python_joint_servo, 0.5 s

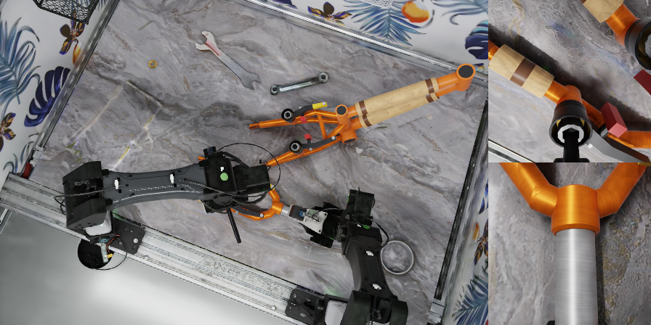R joints 8 80 30 -27 -35 -79, 210 -176 20, 9 60 -79, 99 -1 11, 26. L joints -58 101 80 -69 0 -97, 170 31 105, 0 -1 -100, 63 -78 0, 11. Camera 15 -73 1181, 23 8 -97, 35 -94 0
right.servo_j([0.144, 1.398, 0.529, -0.472, -0.618, -1.383])
right.gripper.move(0.026)
left.servo_j([-1.015, 1.756, 1.402, -1.204, 0.005, -1.689])
left.gripper.move(0.011)

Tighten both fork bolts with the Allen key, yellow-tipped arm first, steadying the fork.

right.gripper.move(0.019)
left.servo_j([-1.014, 1.782, 1.385, -1.188, 0.000, -1.689])
left.gripper.move(0.000)
